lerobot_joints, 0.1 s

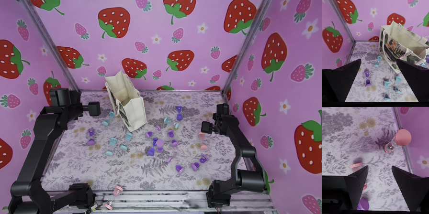R joints -8 86 58 -40 9 4, 326 -377 101, 35 -21 -91, -26 -96 12, 56. L joints 1 69 76 -44 0 0, 353 311 310, 80 2 -60, 2 -100 0, 86. Camera -116 -43 872, 63 -1 -78, -1 -100 0
{"right_j1.pos": -7.7, "right_j2.pos": 85.6, "right_j3.pos": 58.0, "right_j4.pos": -40.3, "right_j5.pos": 9.3, "right_j6.pos": 4.4, "right_grip.pos": 65, "left_j1.pos": 0.7, "left_j2.pos": 69.0, "left_j3.pos": 76.1, "left_j4.pos": -43.9, "left_j5.pos": -0.4, "left_j6.pos": -0.2, "left_grip.pos": 100}

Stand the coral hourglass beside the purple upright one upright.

{"right_j1.pos": -3.4, "right_j2.pos": 97.1, "right_j3.pos": 76.8, "right_j4.pos": -65.9, "right_j5.pos": 4.6, "right_j6.pos": 2.2, "right_grip.pos": 65, "left_j1.pos": 0.7, "left_j2.pos": 69.0, "left_j3.pos": 76.1, "left_j4.pos": -43.9, "left_j5.pos": -0.4, "left_j6.pos": -0.2, "left_grip.pos": 100}
